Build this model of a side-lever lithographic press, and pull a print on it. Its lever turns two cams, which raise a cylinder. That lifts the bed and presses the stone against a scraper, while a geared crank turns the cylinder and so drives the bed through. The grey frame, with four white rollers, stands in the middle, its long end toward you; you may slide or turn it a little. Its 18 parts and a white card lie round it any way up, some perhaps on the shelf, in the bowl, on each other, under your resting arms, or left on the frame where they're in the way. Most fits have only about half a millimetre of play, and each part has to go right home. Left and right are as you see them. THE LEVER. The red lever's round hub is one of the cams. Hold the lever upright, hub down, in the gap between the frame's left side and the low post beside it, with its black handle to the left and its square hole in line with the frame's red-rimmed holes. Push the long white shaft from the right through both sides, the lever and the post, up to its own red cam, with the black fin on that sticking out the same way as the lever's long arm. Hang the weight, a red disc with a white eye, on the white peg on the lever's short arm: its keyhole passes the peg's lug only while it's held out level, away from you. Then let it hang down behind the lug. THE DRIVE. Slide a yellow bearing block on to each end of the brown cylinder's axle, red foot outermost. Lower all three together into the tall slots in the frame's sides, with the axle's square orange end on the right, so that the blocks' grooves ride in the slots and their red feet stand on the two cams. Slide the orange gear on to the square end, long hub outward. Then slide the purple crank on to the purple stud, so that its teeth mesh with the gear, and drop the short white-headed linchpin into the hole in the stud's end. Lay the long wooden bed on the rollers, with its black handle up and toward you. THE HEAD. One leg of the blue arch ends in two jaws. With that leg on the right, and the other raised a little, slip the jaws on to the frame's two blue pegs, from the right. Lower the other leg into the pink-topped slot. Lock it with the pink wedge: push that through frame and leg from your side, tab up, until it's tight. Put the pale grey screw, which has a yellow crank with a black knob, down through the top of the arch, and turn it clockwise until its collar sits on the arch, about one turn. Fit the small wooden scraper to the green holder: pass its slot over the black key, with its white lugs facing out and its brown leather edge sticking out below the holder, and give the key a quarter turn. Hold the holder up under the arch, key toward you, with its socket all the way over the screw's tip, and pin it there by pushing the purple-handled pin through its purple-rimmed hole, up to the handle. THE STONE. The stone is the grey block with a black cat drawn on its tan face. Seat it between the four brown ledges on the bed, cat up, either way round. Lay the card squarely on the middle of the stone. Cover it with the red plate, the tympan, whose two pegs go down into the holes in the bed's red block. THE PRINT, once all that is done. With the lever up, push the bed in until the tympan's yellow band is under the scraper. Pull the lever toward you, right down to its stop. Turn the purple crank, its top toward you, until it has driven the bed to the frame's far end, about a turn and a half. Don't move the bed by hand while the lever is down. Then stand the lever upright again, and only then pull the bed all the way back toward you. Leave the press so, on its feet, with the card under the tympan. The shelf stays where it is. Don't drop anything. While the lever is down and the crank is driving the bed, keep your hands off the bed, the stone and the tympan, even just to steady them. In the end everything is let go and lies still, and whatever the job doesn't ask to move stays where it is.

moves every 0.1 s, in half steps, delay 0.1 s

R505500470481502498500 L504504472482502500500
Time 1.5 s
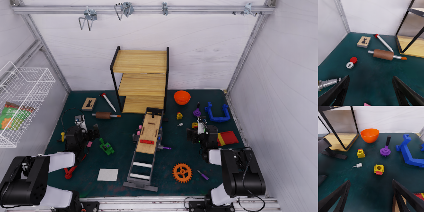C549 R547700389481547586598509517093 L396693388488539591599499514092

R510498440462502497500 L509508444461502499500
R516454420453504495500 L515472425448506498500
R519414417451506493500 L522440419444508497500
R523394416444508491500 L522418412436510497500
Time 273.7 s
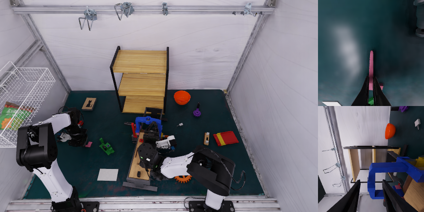C549 R491667371514499599497600502049 L388715369501600498513502599009

L544426479498524476492
L568406474504538464492
L586388471507550453492
L603380467516560445492
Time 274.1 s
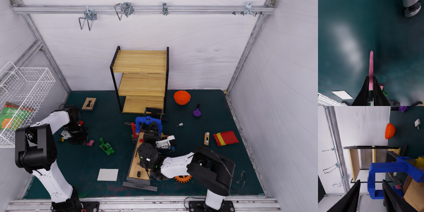C549 R491667371514499599497600502049 L394707369513599499527497596009

L615382465518568438492
L622388461524570435492
L627390462527572434492
L627394464533570432492
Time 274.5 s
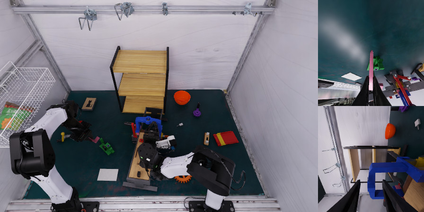C549 R491667371514499599497600502049 L409696367539592501553477581009

L626394466539568431492
R498506500499500494500 L624398468545564428492
R496510501496498491500 L623400471548562427492
R482508492487488472474 L621408471550558426492
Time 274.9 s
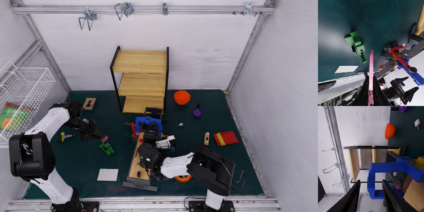C549 R491668371514499599498600501049 L425686366564577500565446554009

R467500481480476458474 L620416467550554426492
R453488466473464445486 L610428468547546429492
R449474457469456438500 L600434470546540434492
R444478445460448427500 L577444471535530447492
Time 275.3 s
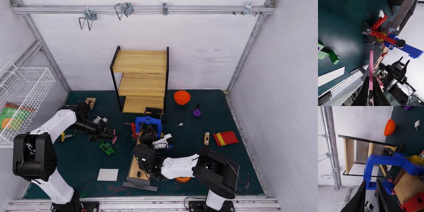C549 R484666367500508600520598492024 L442682362583556493556421526009

R442492436453440416500 L559454472523522458492
R441508426448436412500 L536458477515512470492
R446520420446436410500 L521460483509506477492
R448530418444438413500 L513462487506504482492
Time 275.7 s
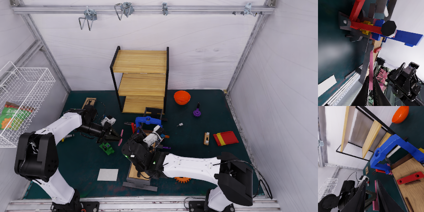C549 R470660358477532592554582485024 L448681360588547490548413515009

R452536419445440414500 L511460487505502485492
R454552427449446422500 L509462487503502485492
R460560434452452429500 L509462487503502485492
R470552450465464447500 L507466486501502487492
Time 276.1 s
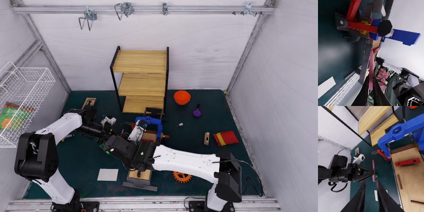C549 R458660349469561573582557488024 L449680360589544490545412513009

R475536463474472461500 L505472488500502492492
R491526488486486477500 L504484491
R498520509493496489500 L501494496
R505514513
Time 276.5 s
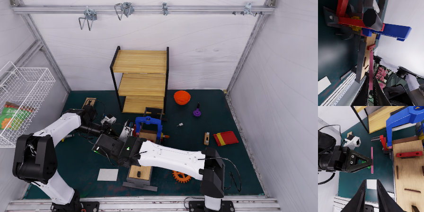C549 R453665345471572562590543492024 L449676358591540489541410512009

R505506511
R507502511
R507502513 L499500504
R507502513 L499500504
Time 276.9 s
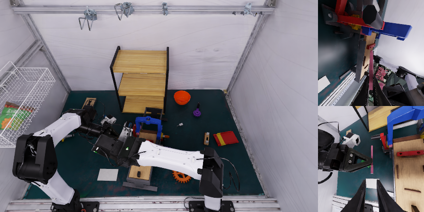C549 R453666345471573562590543492024 L449676358591540489541410513009

R507502513 L499500504
R507502511 L499500504
R503502505
hold
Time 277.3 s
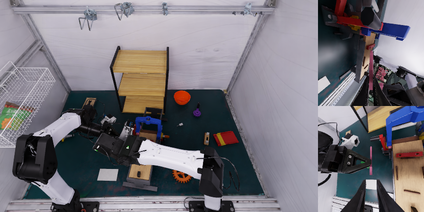C549 R453666346471573562590543491024 L449676359591540490541410512009

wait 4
R494508516503500497500
R485516530507500494500
R484526537505500495500
R486526538
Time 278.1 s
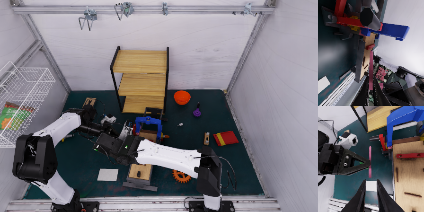C549 R452670349475574562592539491024 L449676359591540490541410512009

R490504525505502503500
R491494513503502505500
R493496504
R493494504
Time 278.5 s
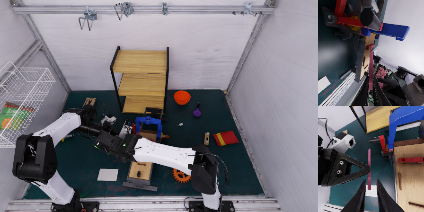C549 R452672352475574563592538491024 L449676359591541490542410512009

R495492503
R495490503
R495492503
R497492503
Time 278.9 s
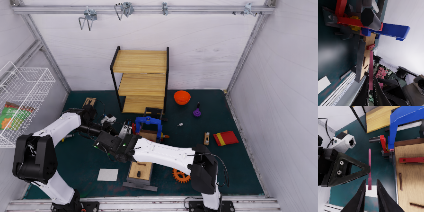C549 R451672352475573563592539491024 L449676359591541490542410512009

R497494503
R499494502
R499494502
R498494500
hold
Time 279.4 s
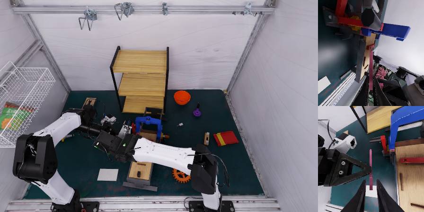C549 R451671352474573564591540491024 L449676359591541490542410512009

hold
hold
hold
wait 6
R502502500500500500476
